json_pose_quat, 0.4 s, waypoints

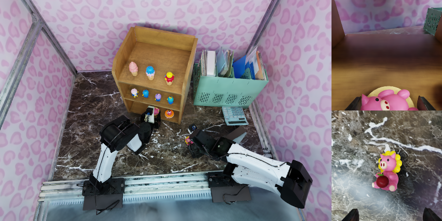R 159 -162 79, 39 18 -90, 43 -90 0, 69. L 380 46 51, 94 -30 -16, -31 -95 2, 59. Camera -110 2 972, 47 -2 -88, -6 -100 -1
{"right": {"position": [0.159, -0.162, 0.079], "rotation": [0.048, -0.951, -0.217, -0.214], "gripper": 0.069}, "left": {"position": [0.380, 0.046, 0.051], "rotation": [0.108, 0.754, -0.111, 0.639], "gripper": 0.059}}

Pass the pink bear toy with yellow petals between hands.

{"right": {"position": [0.173, -0.140, 0.064], "rotation": [0.066, -0.980, -0.135, -0.133], "gripper": 0.061}, "left": {"position": [0.377, 0.047, 0.055], "rotation": [0.107, 0.751, -0.110, 0.642], "gripper": 0.072}}
